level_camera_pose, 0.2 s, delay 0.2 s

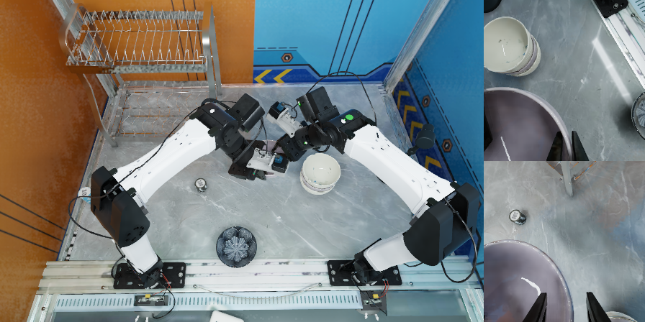R 97 659 437, -52 80 29, 63 14 76, 35. L 49 658 350, 52 85 -12, -43 14 -89, 8. Camera 862, -1 86 51, 100 1 0
R524665359448580529563514576035 L512665338552585488457514411008

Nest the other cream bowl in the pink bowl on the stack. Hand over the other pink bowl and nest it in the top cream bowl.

R524663360446577533563511577000 L512664337552585488457513411000
